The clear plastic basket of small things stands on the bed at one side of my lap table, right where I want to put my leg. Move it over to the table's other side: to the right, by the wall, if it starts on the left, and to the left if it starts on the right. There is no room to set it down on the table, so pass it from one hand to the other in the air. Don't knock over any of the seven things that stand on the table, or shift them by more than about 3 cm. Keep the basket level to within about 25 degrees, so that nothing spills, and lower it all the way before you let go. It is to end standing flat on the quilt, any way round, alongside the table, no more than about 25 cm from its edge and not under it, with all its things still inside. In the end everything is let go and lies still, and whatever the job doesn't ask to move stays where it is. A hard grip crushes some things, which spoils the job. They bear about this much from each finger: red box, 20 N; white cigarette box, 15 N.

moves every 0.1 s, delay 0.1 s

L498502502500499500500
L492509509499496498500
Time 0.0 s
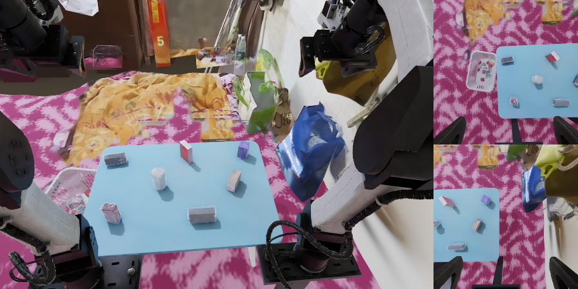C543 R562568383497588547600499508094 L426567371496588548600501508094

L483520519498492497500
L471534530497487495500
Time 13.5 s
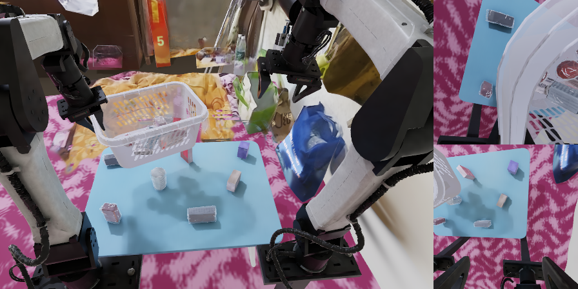C543 R538580376487598518599512507079 L431610378514599508586484549015

R487513484487502503500 L537499489499520500490
R488513484487502503500 L536499486499520500490
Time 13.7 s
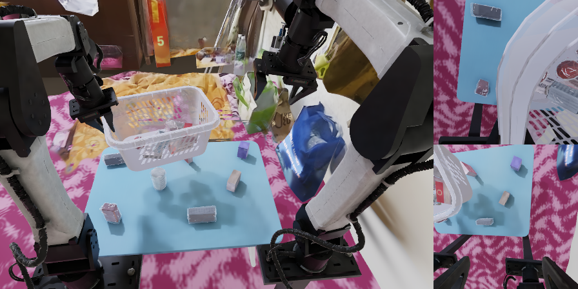C543 R536582375486598514599513506079 L439611377515599506591484538015

R488512484488502502500 L532499486499518500490
R489510485489502502500 L528499486499517500490
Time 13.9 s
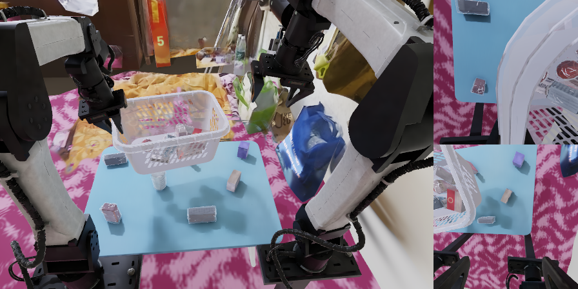C543 R534583374485598512599514506079 L445610376515599505594484529015

R491509486489502502500 L523499487499515500490
R493509486489502502500 L521499487498513500490
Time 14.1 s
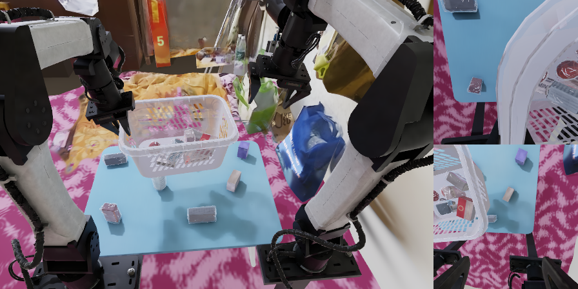C543 R532583374484598510599515506079 L450610375516599504596484521015

R494509486489502501500 L518499488498512500490
R495508486490501501500 L513500490498509500490
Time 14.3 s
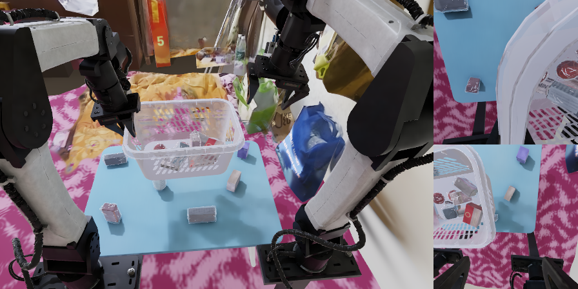C543 R532584374484598509599516505079 L453610374516599504597484515015

R495508486490501501500 L510500490498508500490
R496508486490501501500 L509500490498507500490
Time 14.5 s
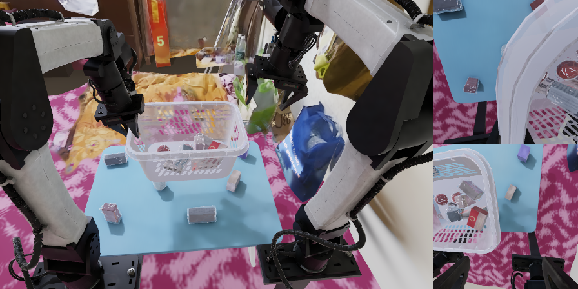C543 R531584373483598508599516505079 L455610373516599503598484512015

R495508486490501501500 L509500490498507500490
R495508486490501501500 L510500490498507500490
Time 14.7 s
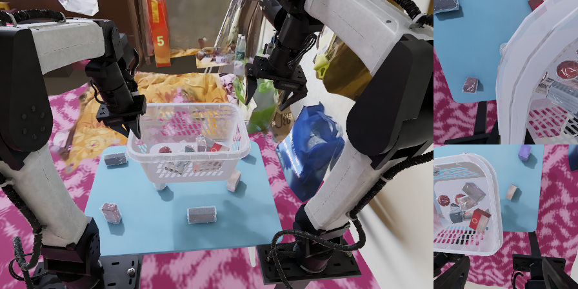C543 R531584373483598508599517504079 L456610372516599503598484509015

R495508486490501501500 L510500490498507500490
R496507486491501500500 L509500491498507500490
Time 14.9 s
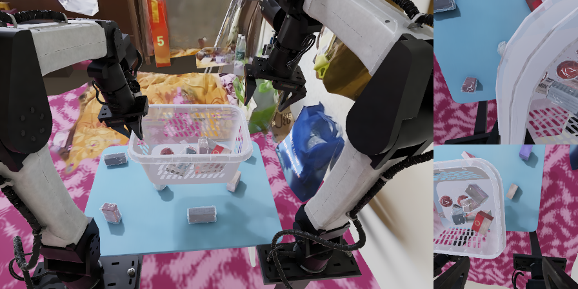C543 R530585373483598507598517504079 L458610371516599502598484507015

R497507487491501500500 L506499492498506500490
R498507487491501500500 L503499493498504500490
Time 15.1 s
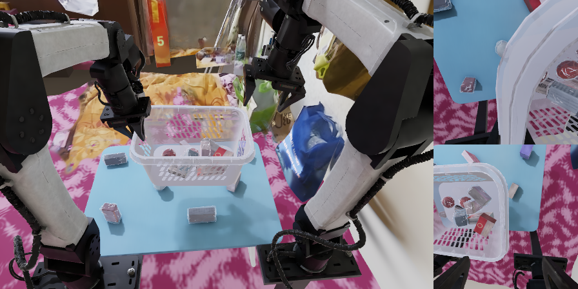C543 R530585373483598507598517504079 L459610371516599502599484505015

R499506488491502500500 L502499493498503500490
R499506488491502500500 L501499494498503500490
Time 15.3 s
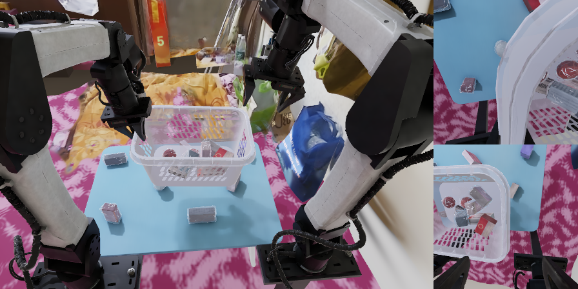C543 R530585372483598506598517504079 L459610371516599502599484504015

R499505489493501500500 L501500494497503500490
R499503492495500500500 L501500494497503500490
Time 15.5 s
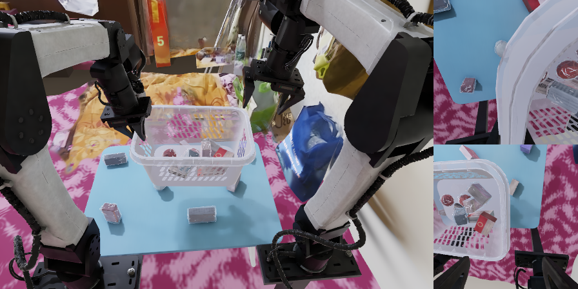C543 R530586371483598503598517503079 L459610371516599502599484504015

R499501494 L502500494497502500490
R500500496 L502500496
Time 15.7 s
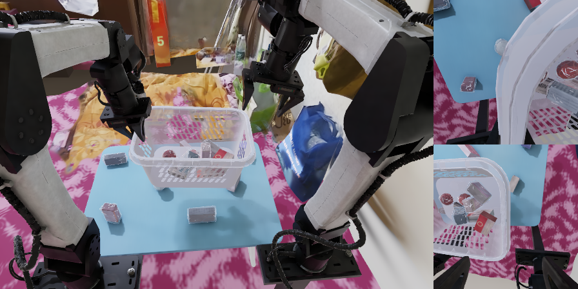C543 R529586371482598501598518502079 L459610370516599501599484503015

R501500496 L502500498
R501500497
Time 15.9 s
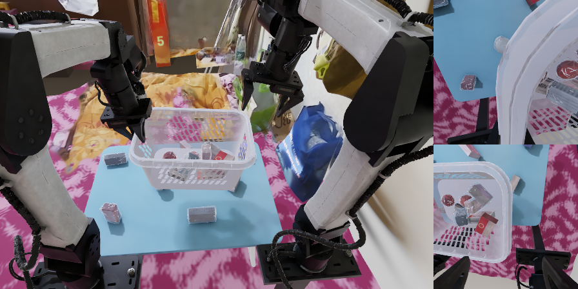C543 R529586370482598500598518502079 L459610369516599500599484502015

R501500497
R501500497
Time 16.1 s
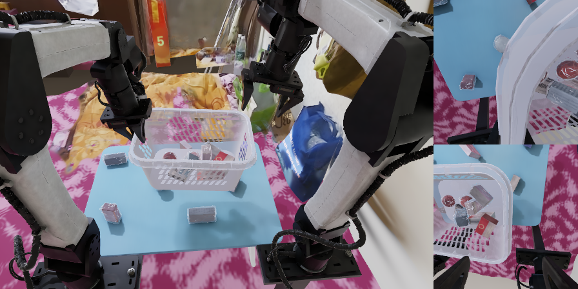C543 R529586370482598500598518502079 L459610369516599499599484502015

R501500497 L500500502
R502500497
R502500497
R502500497
R502500497
R502500497
R499514496
R496529496498500500500
R495527498
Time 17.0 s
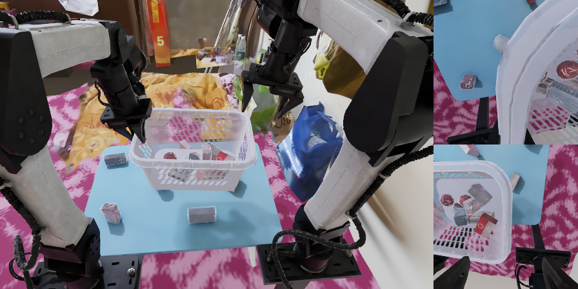C543 R529589369484599496599517502079 L459610369516599499599484502015

R490525509506501502500
R486522519512501505500
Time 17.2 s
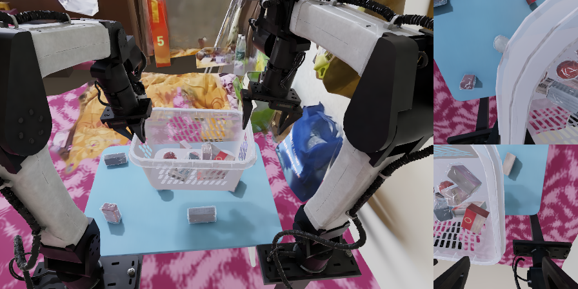C543 R530595364487598487599513501079 L460610369516599499599484502015

R485525522513501505500
R486516525515501506500
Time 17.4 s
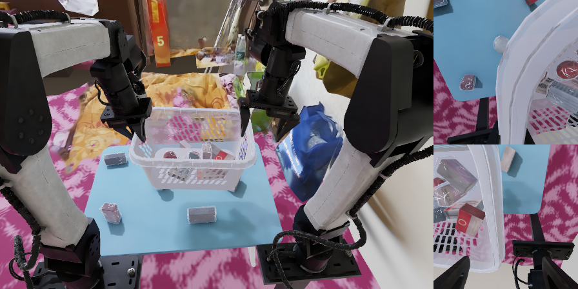C543 R530600362488598484599512501079 L460610369516599500599484502015

R485511527517501507500
R486510527516501507500
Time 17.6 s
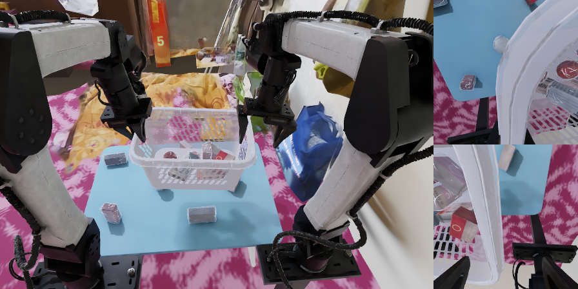C543 R529604362488598483599512501079 L460610369516599499599484502015

R486510525516501506500
R486507525515501506500
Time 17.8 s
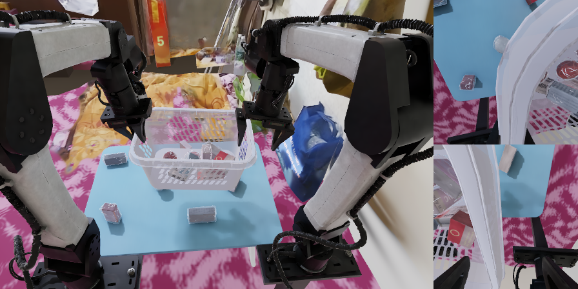C543 R529607363488598484599512501079 L460610369516599499599484502015

R486505524515501506500
R488504524515501506500
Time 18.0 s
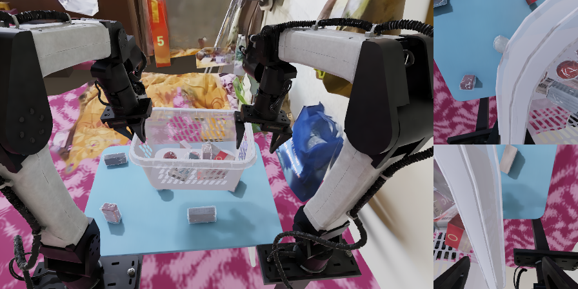C543 R528609363488598484599512501079 L460610369516599499599484502015

R488504524515501506500
R488504524515501506500
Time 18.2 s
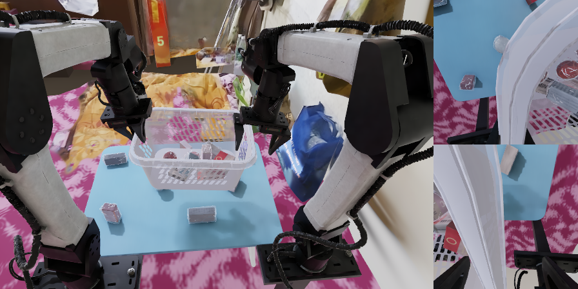C543 R528610363488598485599512501079 L460610369516599499599484502015

R488502524515501506500
R489499523514501506500
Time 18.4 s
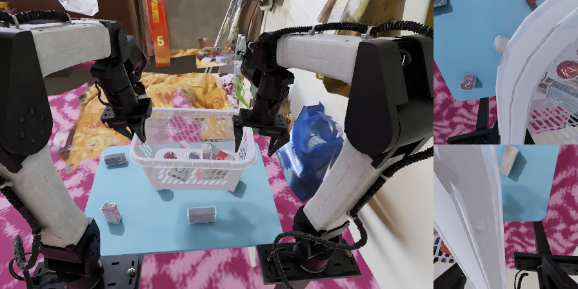C543 R527612363488598485599513501079 L460610369516599499599484502015

R489497523514501506500
R490496522514501506500
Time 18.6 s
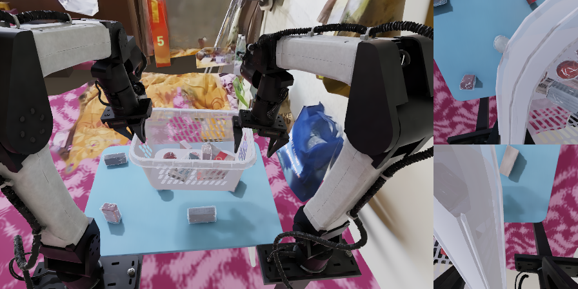C543 R527612363488598485599513501079 L460610369516599499599484502015

R490496522514501506500
R490496522513500505500
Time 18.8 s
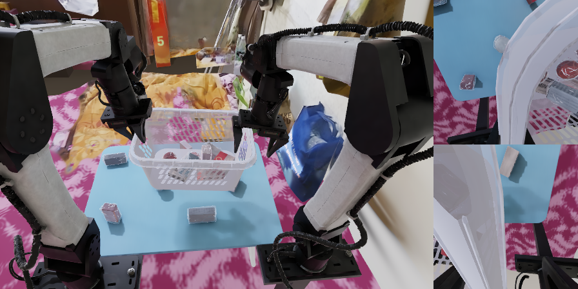C543 R527612363487598486599513500079 L460610369516599499599484502015

R490495521513500505500
R491495520512500505500
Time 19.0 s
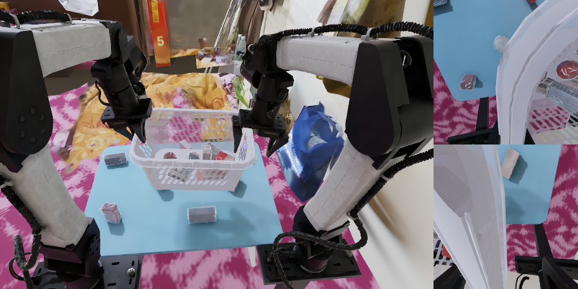C543 R527612364487598487599513501079 L460610369516599499599484502015

R492496518511501504500
R494498515508501503500
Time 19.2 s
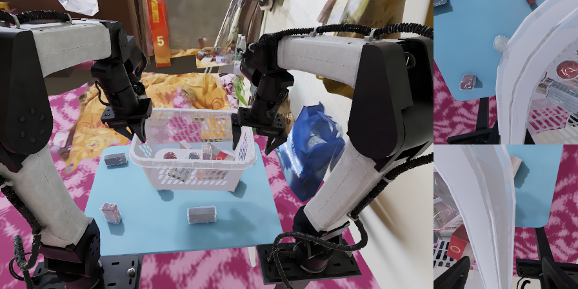C543 R526611365485599492599515501079 L460610369516599499599484502015

R496500512505500502500
R497501508503500501500
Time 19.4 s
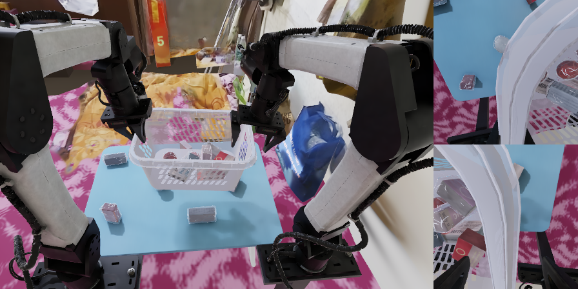C543 R525611367483598495599517501079 L460610369516599499599484502015

R499501504
R500501502
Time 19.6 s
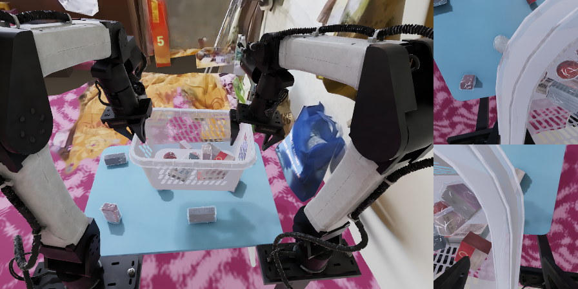C543 R525611368483598497598518502079 L460610369516599499599484502015

hold
hold
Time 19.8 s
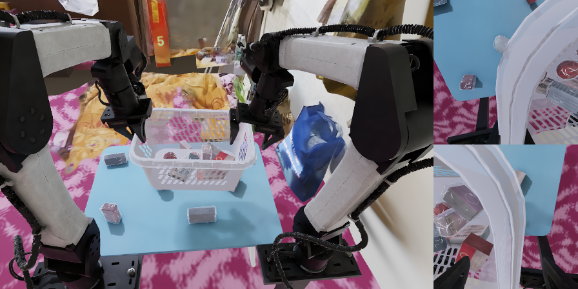C543 R524611369482598498598518502079 L460610369516599499599484502015

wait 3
R501501500499500500460
R501501500499500500460
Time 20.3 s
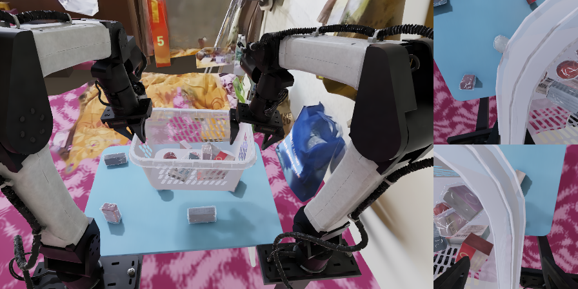C543 R524611369482598498598518502079 L460610369516599499599484502015

R500501500499500500460
R500501499499499500460
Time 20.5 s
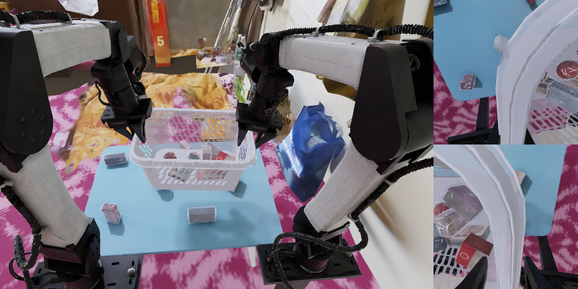C543 R524611369482598498598518502035 L460610369516599499599484502015

R500501499499499500471
R498501499499500501486
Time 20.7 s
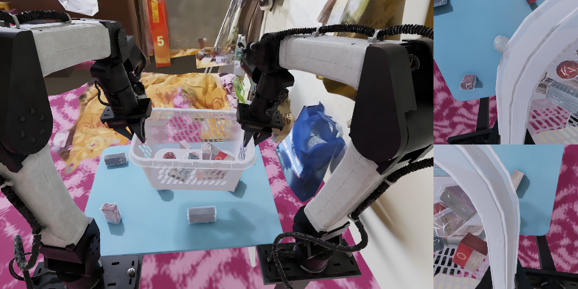C543 R525611368483599498599517502015 L459610369516599499599484502015

R498501500499500501486
R498501500499500501486
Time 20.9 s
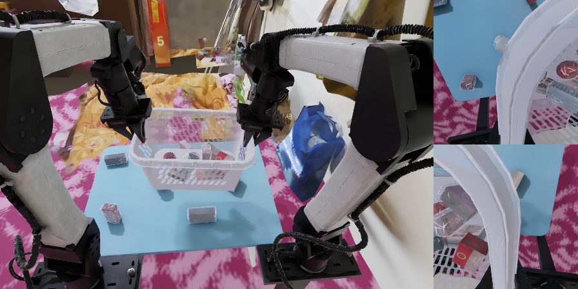C543 R525611368483599498599517503015 L459610369516599499599484502015

hold
R498501500
R498500500
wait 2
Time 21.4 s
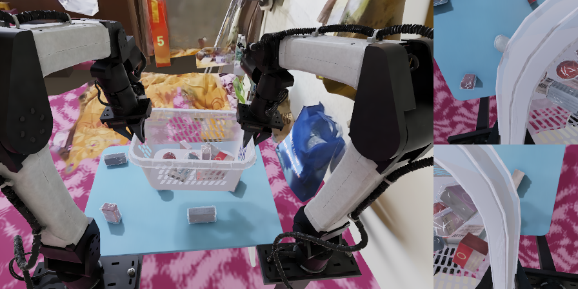C543 R525611368483599497598517503015 L459610369516599498599484503015

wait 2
L501500502
hold
L501500501501501499540
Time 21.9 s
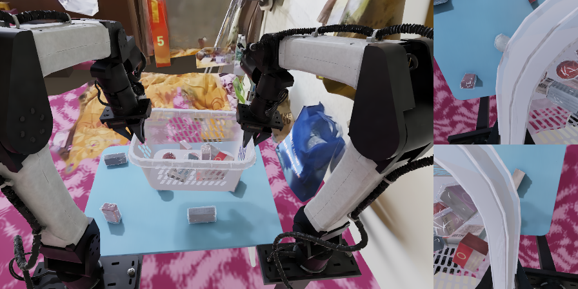C543 R525611368483598497598517503015 L459610369516599498599484503015

L501500500501501499540
L499500500501500500540
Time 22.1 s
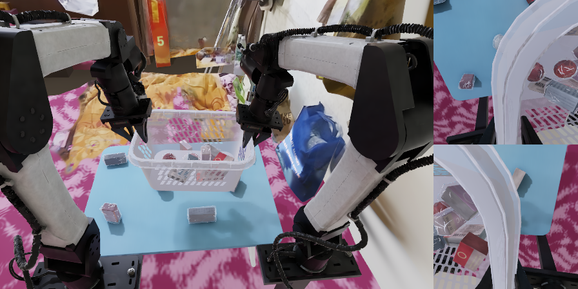C543 R525612368483598496598517502015 L460610369518598499598482503039

R500495501 L495501499500500503517
R499494501503499501490 L493502498500500504511
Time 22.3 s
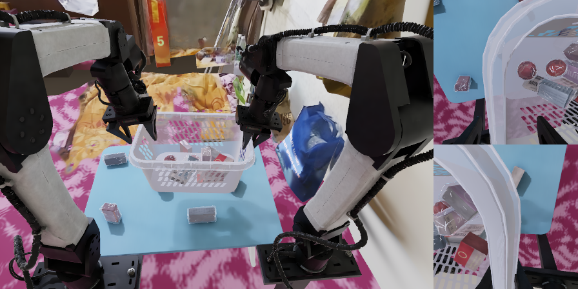C543 R525613368483598495599517501015 L461609370520598500598480502063

R500494501503499501490 L493503498500500504500
R500495501503499501490 L493503498500500504500
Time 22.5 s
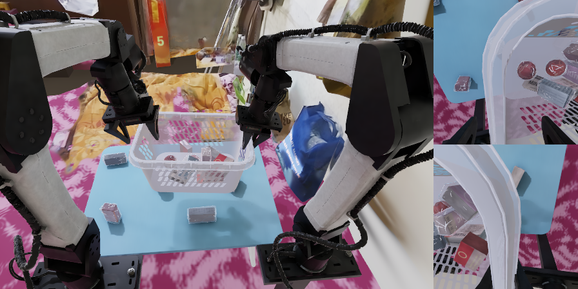C543 R525613368483598495599517501015 L461609370521598500598480502070

R500495501503500501490 L494503498499500504500
R499495500503499501490 L495504498499500504500
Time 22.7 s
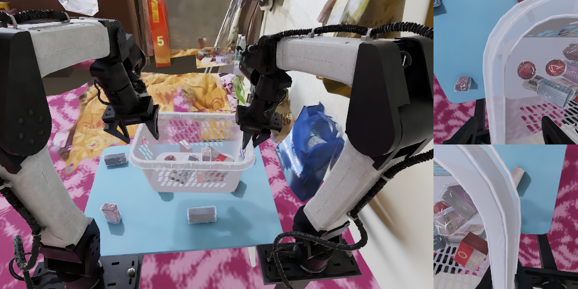C543 R525613368483598495599517501015 L461609370520598500598480502070

R500496501 L493489498499500503500
R500498501 L492474498
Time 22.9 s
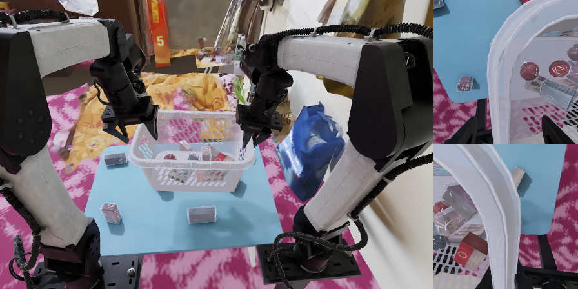C543 R525612368483598496598517501015 L460609370518598501598482502070

L493473498
L489469495500501501500
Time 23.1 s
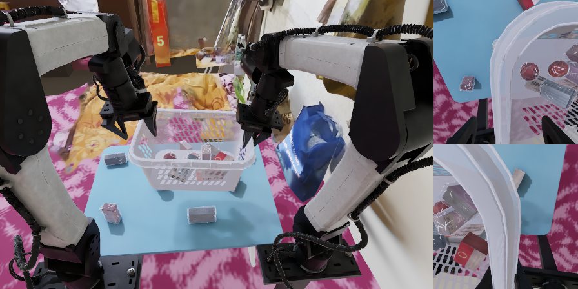C543 R525611368482598497598518501015 L460607370518598502598482502070

L483469489499500501500
L479464489501500501500
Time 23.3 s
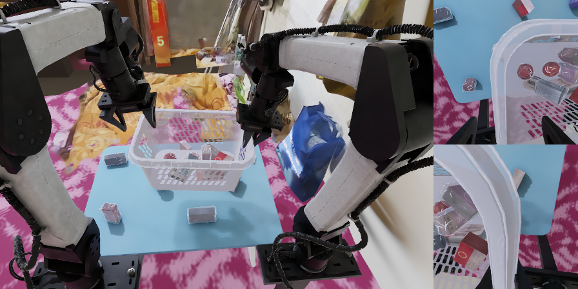C543 R525611368482598497598518501015 L459601372518598505598482500070

R506501502500502500490 L470467489506500501500
R512501504500505499490 L462476487508500502500
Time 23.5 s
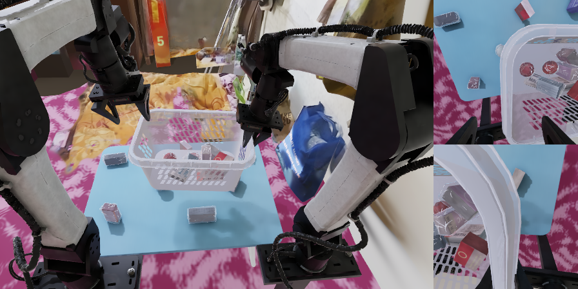C543 R525611368482598497598518501015 L456595372517598509598482500070

R515500505500506499490 L457484486508500502500
R523501507500510499490 L456493487507502502500
